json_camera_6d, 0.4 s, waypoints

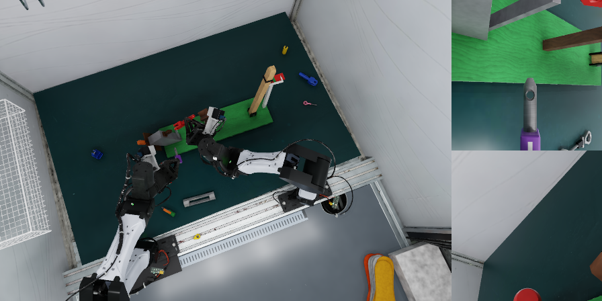R -128 -102 980, -58 -72 39, 54 2 84, 16. L -173 42 999, 43 -51 74, 64 -40 -65, 10. Camera 1093, 0 -25 -97
{"right": {"position": [-0.128, -0.102, 0.980], "rotation": [0.609, -0.696, -0.381, 0.544, 0.017, 0.839], "gripper": 0.016}, "left": {"position": [-0.173, 0.042, 0.999], "rotation": [-0.635, -0.757, -0.153, 0.639, -0.404, -0.654], "gripper": 0.010}}

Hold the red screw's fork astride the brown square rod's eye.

{"right": {"position": [-0.136, -0.098, 0.985], "rotation": [0.608, -0.700, -0.375, 0.546, 0.025, 0.838], "gripper": 0.000}, "left": {"position": [-0.173, 0.042, 0.999], "rotation": [-0.635, -0.757, -0.153, 0.640, -0.404, -0.654], "gripper": 0.000}}
